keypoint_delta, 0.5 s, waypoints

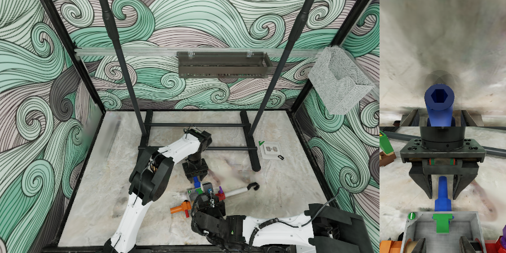R 63 752 253, -23 52 82, 96 0 27, 31. L 35 817 351, 8 96 -28, 96 0 27, 41. Camera 844, 1 78 63, 100 -1 0

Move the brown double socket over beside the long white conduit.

R517498497498502500508507497 L491453516494506508487500502
